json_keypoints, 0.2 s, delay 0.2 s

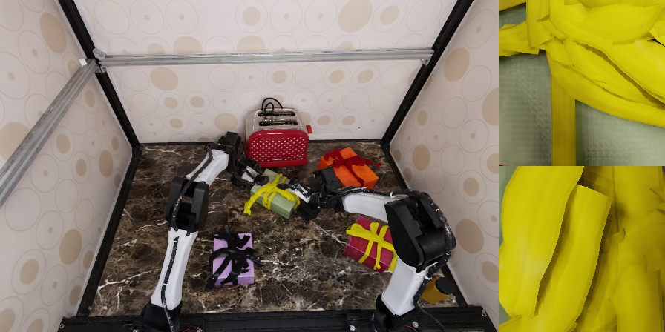R 391 -127 36, 40 39 -83, 82 -56 13, 71. L 496 39 52, 8 -63 -78, -72 51 -48, 70. Camera -121 77 877, 64 -2 -77, -3 -100 0
{"right": {"points": [343.3, -174.2, 135.2, 354.1, -101.4, 30.0, 428.5, -152.7, 41.6]}, "left": {"points": [487.2, 113.6, 145.6, 463.8, 61.6, 30.7, 528.6, 15.6, 74.0]}}

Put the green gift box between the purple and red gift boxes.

{"right": {"points": [350.7, -162.9, 150.6, 366.6, -86.1, 49.1, 440.5, -136.4, 63.0]}, "left": {"points": [480.3, 100.1, 141.9, 453.6, 46.4, 28.7, 519.0, 1.2, 70.2]}}
